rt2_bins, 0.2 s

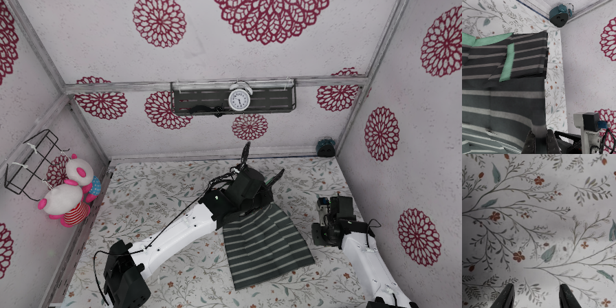R 292 -347 98, 40 0 -91, -1 -100 0, 40. L 371 -163 237, 54 -60 -59, -2 -71 71, 11. Camera -61 -44 887, 69 -1 -72, -3 -100 -2

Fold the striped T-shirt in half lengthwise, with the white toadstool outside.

0 128 128 128 128 128 128 144 126 151 118 126 130 128 255
